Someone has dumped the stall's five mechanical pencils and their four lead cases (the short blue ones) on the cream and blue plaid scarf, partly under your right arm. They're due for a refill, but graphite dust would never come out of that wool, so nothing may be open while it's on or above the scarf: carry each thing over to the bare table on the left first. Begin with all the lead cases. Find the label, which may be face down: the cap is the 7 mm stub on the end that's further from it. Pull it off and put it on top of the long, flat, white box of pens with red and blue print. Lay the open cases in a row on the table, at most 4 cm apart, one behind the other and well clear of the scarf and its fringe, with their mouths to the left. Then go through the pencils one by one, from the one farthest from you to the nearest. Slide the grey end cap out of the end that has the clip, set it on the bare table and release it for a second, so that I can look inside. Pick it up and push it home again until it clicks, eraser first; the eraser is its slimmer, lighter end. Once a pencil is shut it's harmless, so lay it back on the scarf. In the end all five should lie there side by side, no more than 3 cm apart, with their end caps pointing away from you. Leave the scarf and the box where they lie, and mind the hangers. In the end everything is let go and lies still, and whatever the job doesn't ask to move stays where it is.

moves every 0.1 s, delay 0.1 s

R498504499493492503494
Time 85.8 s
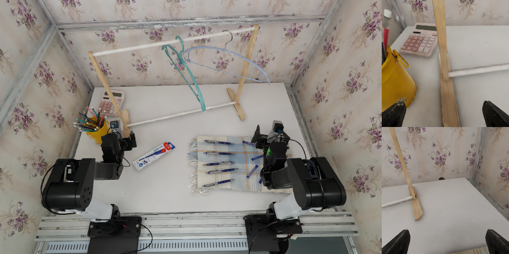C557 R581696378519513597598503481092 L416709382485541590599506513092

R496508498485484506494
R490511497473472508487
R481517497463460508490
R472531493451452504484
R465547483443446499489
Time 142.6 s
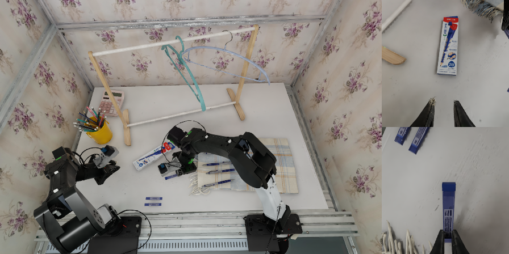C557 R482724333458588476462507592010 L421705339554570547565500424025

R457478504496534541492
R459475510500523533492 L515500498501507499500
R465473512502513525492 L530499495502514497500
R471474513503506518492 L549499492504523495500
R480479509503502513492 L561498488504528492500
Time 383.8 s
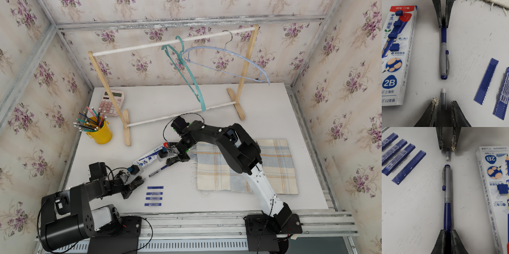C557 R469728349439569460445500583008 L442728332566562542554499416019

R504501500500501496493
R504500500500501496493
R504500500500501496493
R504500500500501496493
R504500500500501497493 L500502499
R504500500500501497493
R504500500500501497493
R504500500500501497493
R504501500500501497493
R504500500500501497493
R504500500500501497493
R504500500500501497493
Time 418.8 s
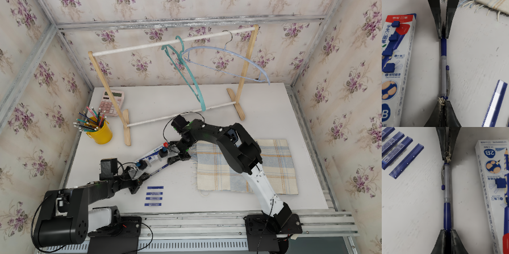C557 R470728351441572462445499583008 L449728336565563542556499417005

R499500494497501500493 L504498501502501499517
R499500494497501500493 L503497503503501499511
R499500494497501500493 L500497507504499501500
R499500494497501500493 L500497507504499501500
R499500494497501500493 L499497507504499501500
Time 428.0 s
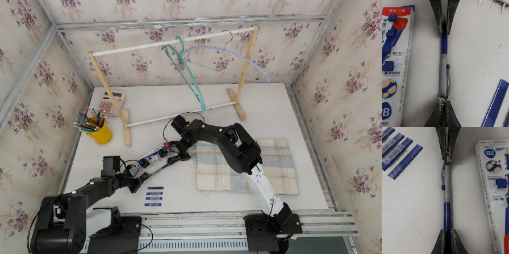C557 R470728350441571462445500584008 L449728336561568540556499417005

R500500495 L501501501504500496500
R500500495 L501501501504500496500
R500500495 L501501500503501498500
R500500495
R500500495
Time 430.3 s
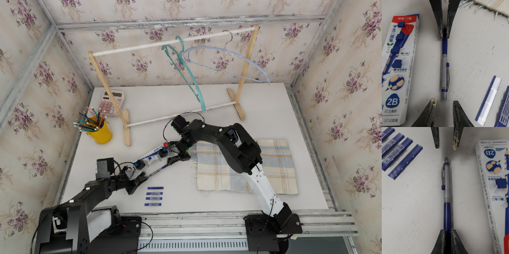C557 R470728350441571462445500584008 L447725334563566542557499418023

R500500495 L502493503502501498500
R500500495 L502492505503501498500
R500500495 L502492505503501498500
R500500495 L502494503502501498500
R500500495 L502496501
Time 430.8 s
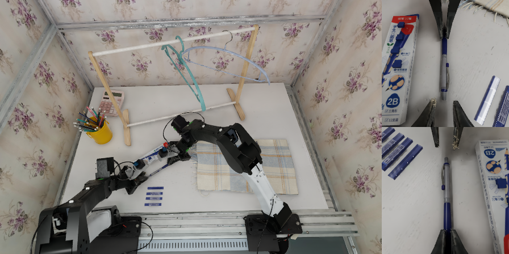C557 R470728350441571462445500584008 L447724335563565542556499417023

R500500495 L502498500
R500500495
R500500495
R500500495
R500500495
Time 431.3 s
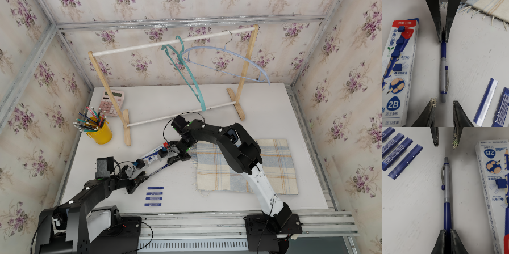C557 R470728350441571462445500584008 L447723335564564542556499417023

R502489495498501499493 L494494496
R503477495499503498493 L489487493501500499500
R505466495500505497493 L486482489
R507456495500506497493 L488482482
R504458496500504499493 L490485477497504498496
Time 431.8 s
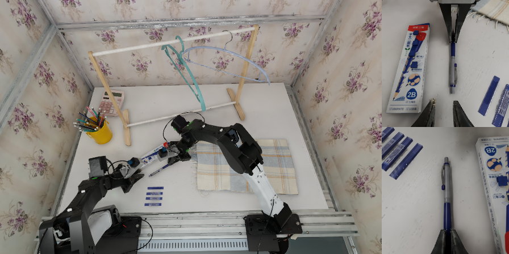C557 R472727350445576465448502586008 L442717336562562547559503419023

R499461496499502503493 L492486474496504497500
R494465495498501507493 L498492478496505497500
R491466496498500508493 L505497482496505497500
R491465495498500509493 L508500486496505498500
R490465495498499509493 L507501490497503498500
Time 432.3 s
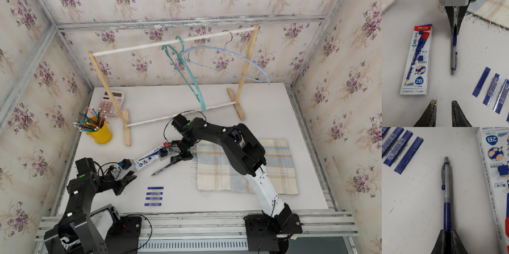C557 R475726350448579467451504587008 L438713331563562546558502418020

R490467496499499509493 L505500493498502498500
R488470497499499510493 L504500495
R499475495499510510493 L503501496
R511481492499520509493 L502501498
R530486489499536507493
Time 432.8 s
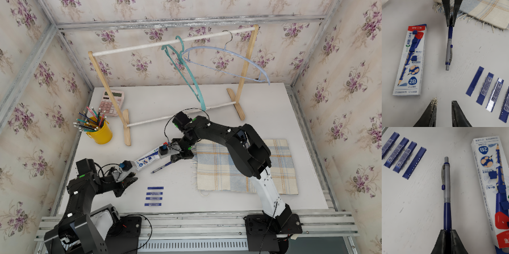C557 R478719346445578470458504590008 L439713330565562544556500417020

R536485498502549507493
R542484510505558507493
R544481520508564508493
R552481530508565508493
R562481535508566507493
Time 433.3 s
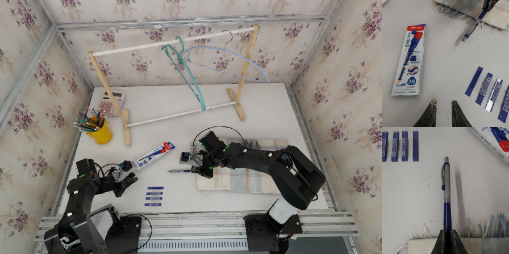C557 R502717338440579511521502598008 L439713330565562544556500417020

R570483537507562506493
R578486536506558505493
R582490530505552504493
R586495522503546502493
R588499514501541501493
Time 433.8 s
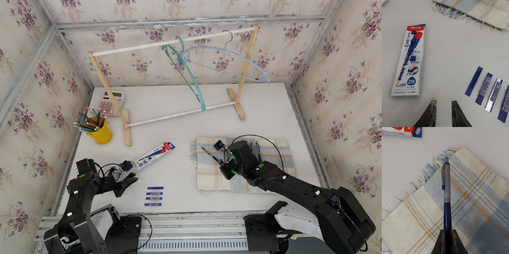C557 R533711346460574554580499560008 L439713330565562544556500417020

R588502509500537500493
R587503505499534500493
R585504503499532499493
R574510502499527499493
R563516502499521499493
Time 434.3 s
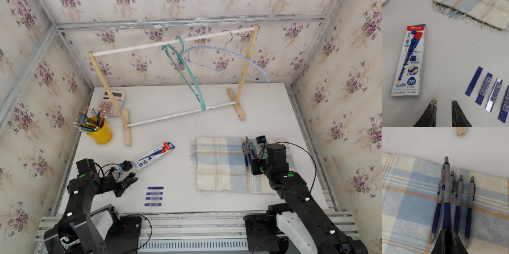C557 R571710349495573568600499509008 L439713330565562544556500417020

R534526503499510500493
R512529508
R498517513505496499493
R497502516508496499493
R498488519510496499493
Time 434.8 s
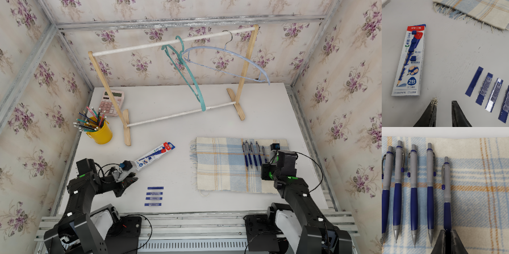C557 R579722345502579561600500497008 L439713330565562544556500417020

R498488517509496499493
R498491513507496499493
R498492512506497499493
R499494510505498499493
R499496508504498499493
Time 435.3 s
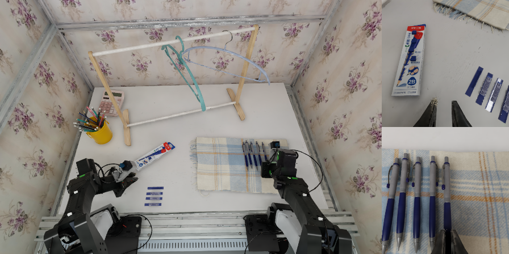C557 R579720348501575566600499499008 L439713330565562544556500417020

R499497505
R499498502
R500500500
hold
R500502499
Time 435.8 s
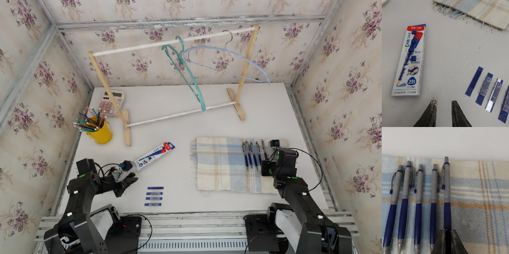C557 R579719350501573568600498501008 L439713330565562544556500417020

R500502498
R500502498
R500501499
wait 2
R500505500
R500509500
R501513500
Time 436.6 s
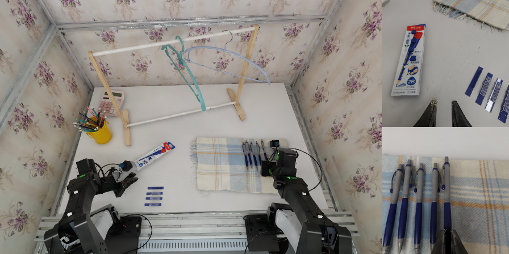C557 R579721349500574567600498501008 L439713330565562544556500417020

R501513502
R501509504
R501507506503501500493
R501504504
R501503502
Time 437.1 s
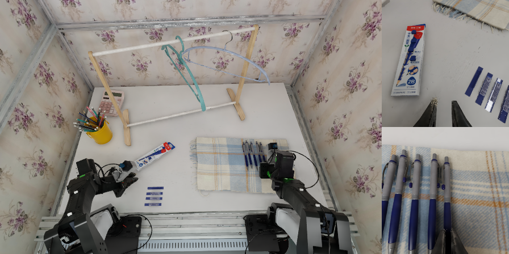C557 R579725350500574568600498501008 L439713330565562544556500417020

R501502500500501500514
R501502499499501500509
R501502499499501500507
R501502499
R501502499
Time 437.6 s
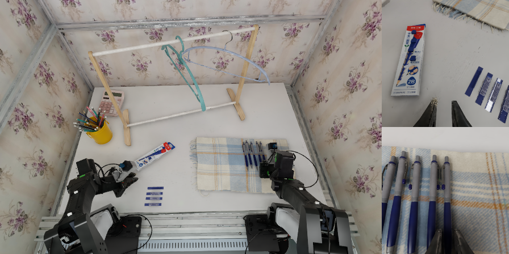C557 R579725350500573568600498501017 L439713330565562544556500417020

R501502499
hold
R500485496
R500468493
R490450489
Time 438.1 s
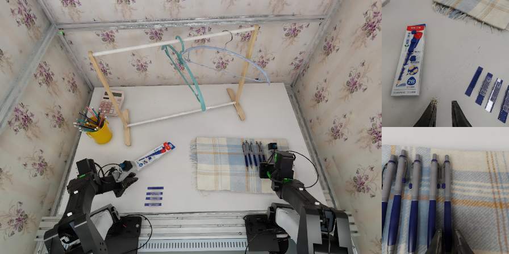C557 R578723349500573568600499501017 L439713330565562544556500417020

R481440487
R472451479494501501507
R474465473491504501507
R489486476490506500505
R503497482492508499500
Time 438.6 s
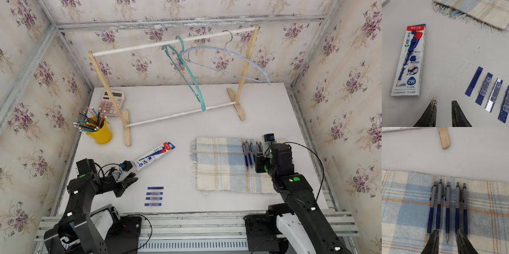C557 R565700347494570571600500509024 L439713330565562544556500417020

R512502489494508498500
R510498494497506498500
R506494498499504499500
R505492500501503499500
R503492501
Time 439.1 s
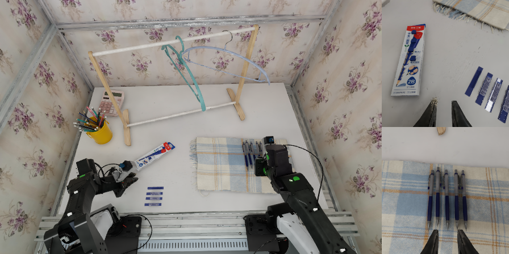C557 R568702344500575567600499502024 L439713330565562544556500417020

R502494501
R501497501
R500498501
hold
hold
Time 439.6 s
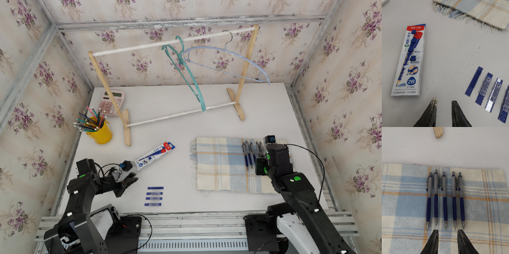C557 R568701344501574568600498501024 L439713330565562544556500417020

hold
hold
hold
hold
hold
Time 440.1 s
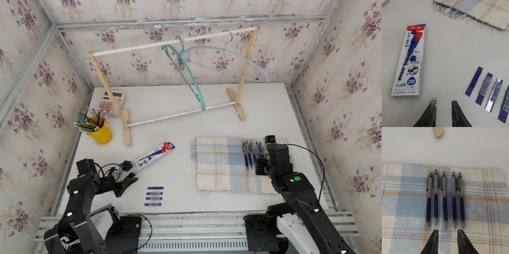C557 R568701344501574568600498501024 L439713330565562544556500417020

hold
hold
hold
hold
hold
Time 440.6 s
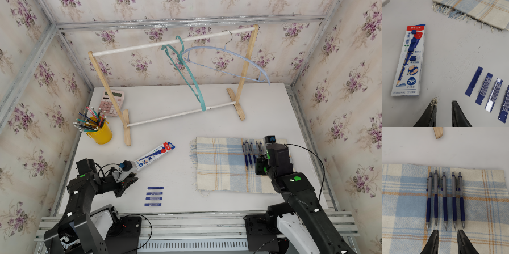C557 R568701344501574568600498501024 L439713330565562544556500417020

done
